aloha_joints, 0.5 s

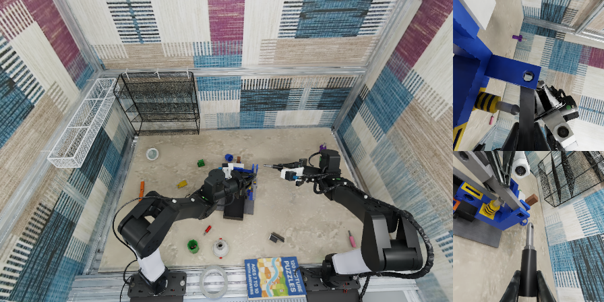R joints -1 83 45 6 -53 -79, 369 -173 182, 51 80 -33, 68 -13 73, 15. L joints -40 101 46 46 23 -95, 332 -58 175, 45 -88 -17, 23 -7 97, 14. Camera -112 48 915, 62 0 -79, -3 -100 -2
[-0.697, 1.761, 0.795, 0.796, 0.398, -1.664, 0.15, -0.014, 1.454, 0.778, 0.101, -0.932, -1.378, 0.17]

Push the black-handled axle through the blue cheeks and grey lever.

[-0.697, 1.761, 0.795, 0.796, 0.398, -1.664, 0.00, 0.009, 1.483, 0.742, 0.154, -0.910, -1.350, 0.00]
